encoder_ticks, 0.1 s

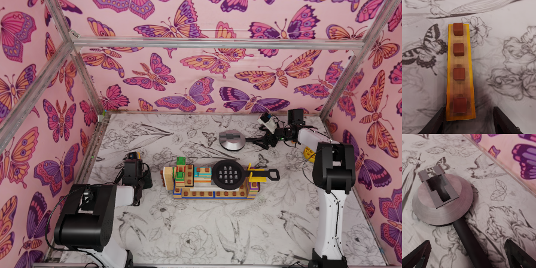R joints -3 139 105 -22 -46 -47, 568 -204 53, 42 71 -56, 87 -50 0, 89. L joints -2 94 31 16 -8 -11, 366 314 15, 67 11 -73, 19 -98 3, 57. Camera -116 71 879, 64 -1 -77, 0 -100 1
2017,3627,3241,1801,1524,1515,89,2026,3115,2398,2225,1962,1925,57

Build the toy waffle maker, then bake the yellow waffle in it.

2017,3627,3241,1801,1524,1515,90,2026,3139,2409,2249,1915,1915,58
